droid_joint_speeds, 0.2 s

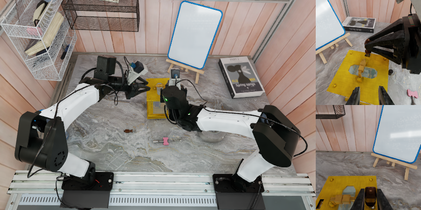R joints 54 93 53 20 49 15, 358 -25 220, 97 6 -23, 6 -100 0, 14. L joints -16 84 59 -14 50 32, 333 77 227, 28 -87 -41, -95 -30 -1, 25. Camera -151 41 839, 54 -2 -84, 1 -100 2

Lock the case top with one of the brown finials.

[0.01, 0.00, -0.01, 0.00, 0.01, 0.01, 1.00, 0.00, 0.00, 0.00, 0.00, 0.00, 0.00, 0.73]
